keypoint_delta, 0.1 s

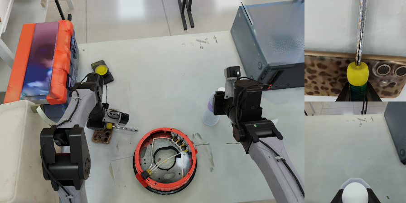R 217 662 396, -6 59 81, 100 0 7, 32. L -217 853 368, 0 100 -3, -8 -3 -100, 19. Camera 877, -2 87 49, 100 2 0

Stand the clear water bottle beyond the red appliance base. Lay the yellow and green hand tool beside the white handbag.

R500476506531502500468502496 L500479495502502535498498497
